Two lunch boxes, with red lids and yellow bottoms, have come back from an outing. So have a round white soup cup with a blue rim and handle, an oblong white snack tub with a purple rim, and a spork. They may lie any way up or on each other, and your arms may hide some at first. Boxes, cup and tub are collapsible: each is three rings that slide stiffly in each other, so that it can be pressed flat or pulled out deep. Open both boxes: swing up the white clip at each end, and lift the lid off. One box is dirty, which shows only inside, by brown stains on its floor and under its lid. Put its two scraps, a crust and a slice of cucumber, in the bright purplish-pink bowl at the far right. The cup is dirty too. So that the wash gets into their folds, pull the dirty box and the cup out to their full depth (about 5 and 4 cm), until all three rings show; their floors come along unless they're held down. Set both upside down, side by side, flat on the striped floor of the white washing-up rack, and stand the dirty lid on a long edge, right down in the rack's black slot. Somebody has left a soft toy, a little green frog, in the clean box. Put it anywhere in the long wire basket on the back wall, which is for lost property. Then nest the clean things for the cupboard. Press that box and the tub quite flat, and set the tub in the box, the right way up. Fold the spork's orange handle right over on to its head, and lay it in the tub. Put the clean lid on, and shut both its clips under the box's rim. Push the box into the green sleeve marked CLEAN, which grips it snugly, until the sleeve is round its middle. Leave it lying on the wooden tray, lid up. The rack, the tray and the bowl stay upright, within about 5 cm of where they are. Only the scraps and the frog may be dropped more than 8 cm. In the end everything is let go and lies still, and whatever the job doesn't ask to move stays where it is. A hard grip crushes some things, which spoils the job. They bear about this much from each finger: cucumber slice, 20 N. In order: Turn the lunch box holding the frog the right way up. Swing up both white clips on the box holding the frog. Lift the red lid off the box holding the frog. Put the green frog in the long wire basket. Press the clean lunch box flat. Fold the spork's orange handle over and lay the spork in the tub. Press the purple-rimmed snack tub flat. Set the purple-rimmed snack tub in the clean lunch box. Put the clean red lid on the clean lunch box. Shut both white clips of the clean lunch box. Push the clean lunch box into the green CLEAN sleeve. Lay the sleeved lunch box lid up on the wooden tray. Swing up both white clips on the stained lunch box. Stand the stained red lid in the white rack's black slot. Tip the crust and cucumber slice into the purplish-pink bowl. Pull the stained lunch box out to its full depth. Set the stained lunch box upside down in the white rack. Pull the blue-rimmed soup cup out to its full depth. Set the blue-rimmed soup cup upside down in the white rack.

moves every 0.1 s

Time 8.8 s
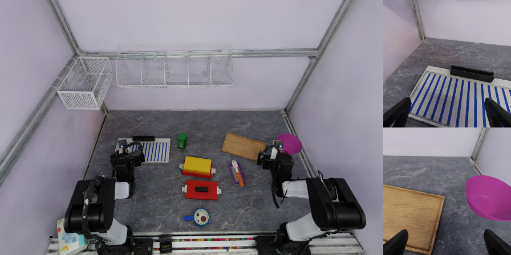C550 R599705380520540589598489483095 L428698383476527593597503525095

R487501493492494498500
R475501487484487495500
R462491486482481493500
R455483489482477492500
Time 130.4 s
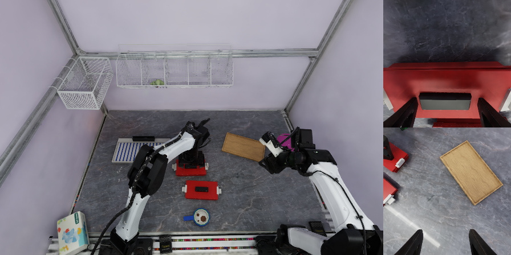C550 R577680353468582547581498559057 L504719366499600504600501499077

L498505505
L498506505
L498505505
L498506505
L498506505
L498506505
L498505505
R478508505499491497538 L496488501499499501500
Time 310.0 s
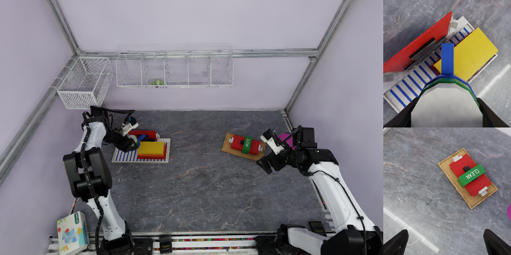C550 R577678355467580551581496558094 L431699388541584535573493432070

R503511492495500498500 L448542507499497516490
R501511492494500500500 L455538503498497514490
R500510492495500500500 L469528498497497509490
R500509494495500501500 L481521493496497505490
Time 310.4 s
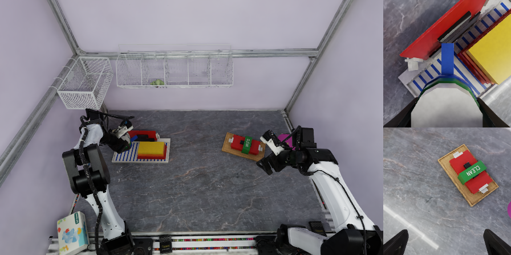C550 R578679354468581549581497559094 L420706392529587539573506432070

R499507496497500501500 L490516489495497502490
R499505497 L493515486493497500490
R499503498 L494514485493497499490
L494513485493497499490
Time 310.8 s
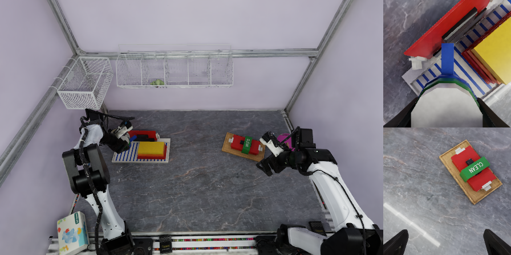C550 R578680353468583546581498559094 L419707392527588540573508433070

L496513486493497498490
L497510489494498498490
L500506494496499499490
L501503496
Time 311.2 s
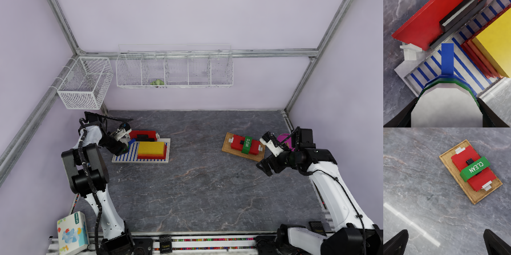C550 R578680353468583546581498559094 L417710390527589536575504434070

hold
hold
hold
hold
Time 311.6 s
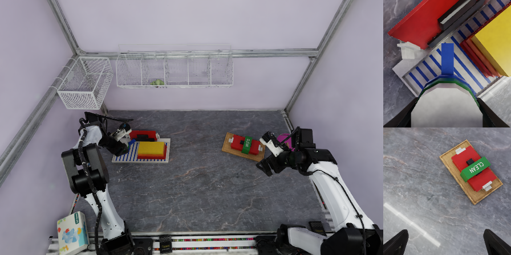C550 R578680353468582546581499559094 L417710389527589536575504434070

hold
hold
hold
L499508503503500499490
L498515504504500499490
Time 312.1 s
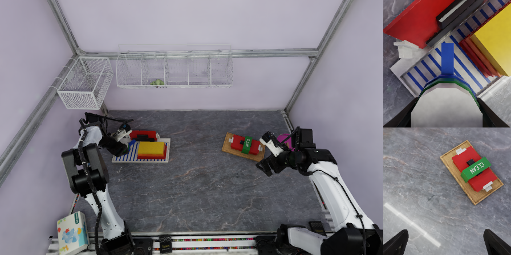C550 R577680353467582546581499559094 L418712388528590535575503434070

L498518506505500499490
L496514510507500499490
L496511512507500498490
L497509509506500498490
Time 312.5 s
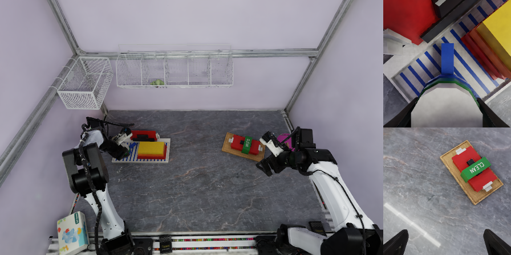C550 R578680353467582546581499559094 L417717389527589537575504434070

L499508507504500498490
L501508504503501498490
L501508503502501497490
L501507502501501497490
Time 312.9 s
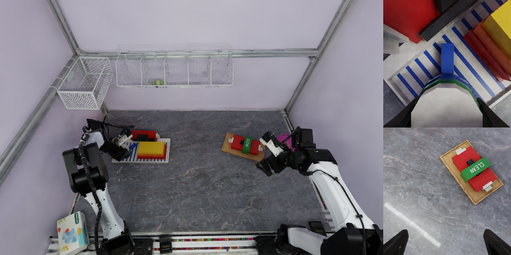C550 R578680353467582546581499559094 L417719389527589538575505434070

L501505502
L502503502
L502501502
L501500503
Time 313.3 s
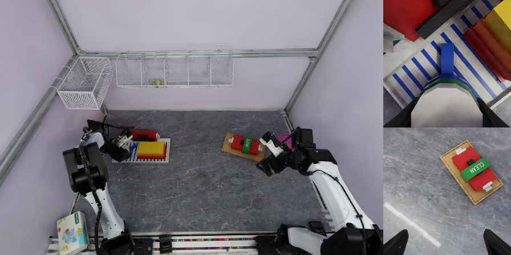C550 R578680353467582546581499559094 L417721388528589537575504434070

L501500503502501498516
L501500503502501498516
L501499503502501498512
L501500502
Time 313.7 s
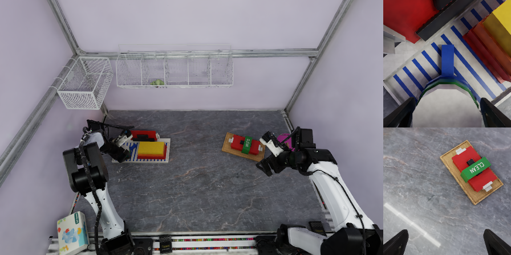C550 R578680353467582546581499559094 L417720389529588538575504434084

hold
hold
hold
hold
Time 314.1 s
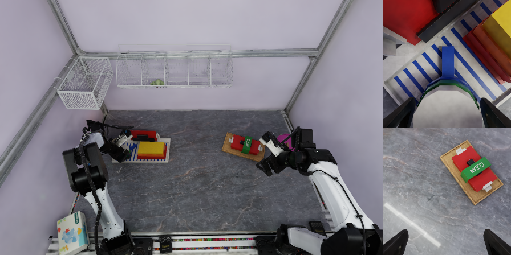C550 R578680353467582546581499559094 L417720389530587539575504434084

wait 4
L498482490497500499500
L497464481495500498500
L493446481497499499500
L491429487503499501500
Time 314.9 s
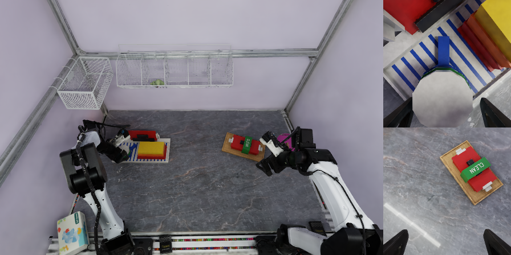C550 R578680353467582546581499559094 L415715385531589534576499435084

L502426479508491501511
L515432468510484500511
L529444451508478497506
L532452448507475495500
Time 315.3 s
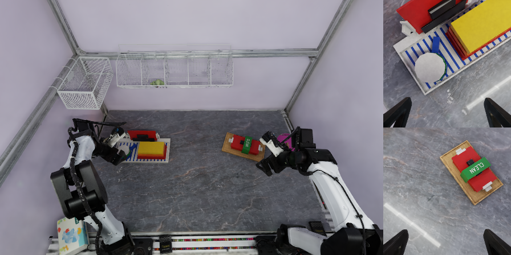C550 R578680353467582546581499559094 L420697372526586544584503445094

L533457450507475496500
L533459451507475496500
L530463456507477497500
L525467460506478498500
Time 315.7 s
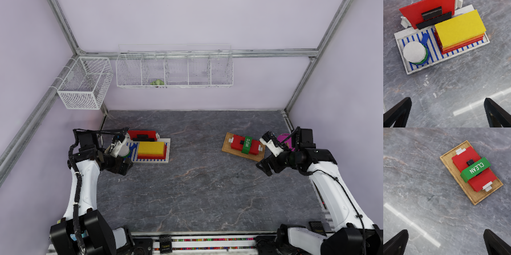C550 R578680353467582546581499559094 L431684356519581556593503463094

L513479475503483498500
L504491487500488499500
L497499496498492500500
L496501498498494501500
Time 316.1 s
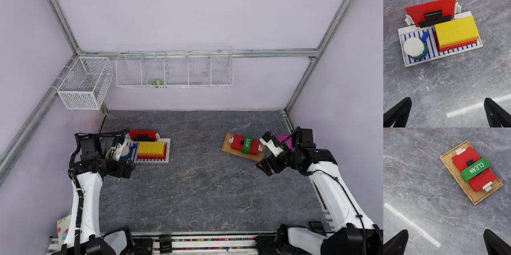C550 R578680353467582546581499559094 L434681352516579559596501472094

L497500499499496501500
L497498500500496502500
L498498500501497502500
L499498500
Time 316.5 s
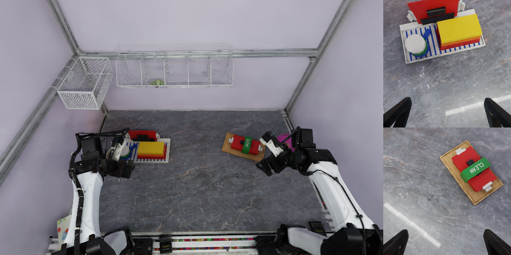C550 R578680353467582546581499559094 L433682352514580558597502475094

L499497500
L500496501
L500497502
L500498502
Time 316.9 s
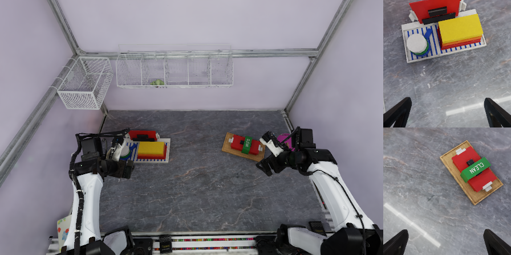C550 R578680353467582546581499559094 L433681351512580559597503476094

L500498502
hold
hold
hold
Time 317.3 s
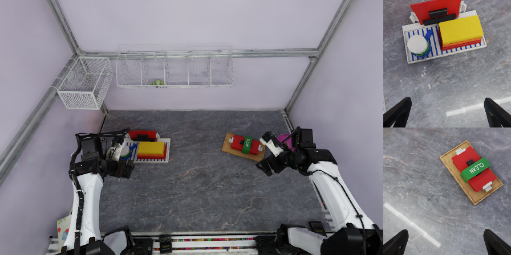C550 R578680353467582546581499559094 L433681352512580559597503476094

hold
hold
hold
hold
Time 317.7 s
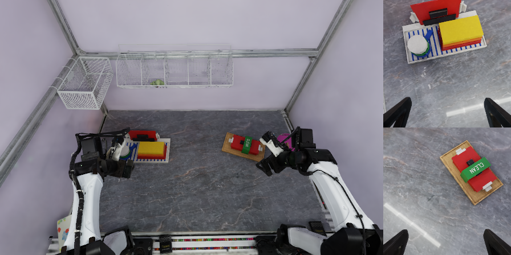C550 R578680353467582546581499559094 L433681352512580559597503476094

hold
hold
hold
hold
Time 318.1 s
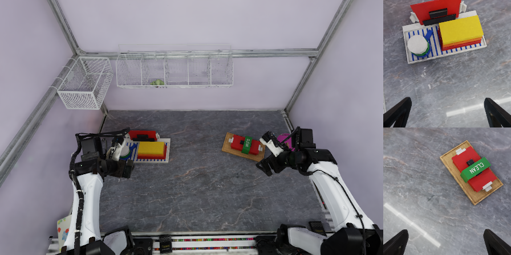C550 R578680353467582546581499559094 L433681352512580559597503476094

hold
hold
hold
hold
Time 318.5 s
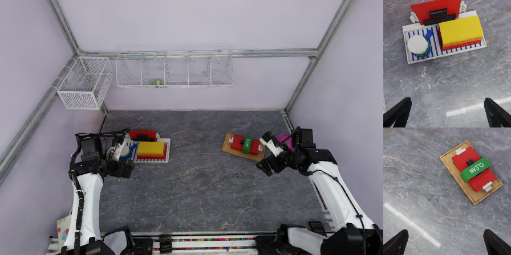C550 R578680353467582546581499559094 L433681352512580559597503476094

done
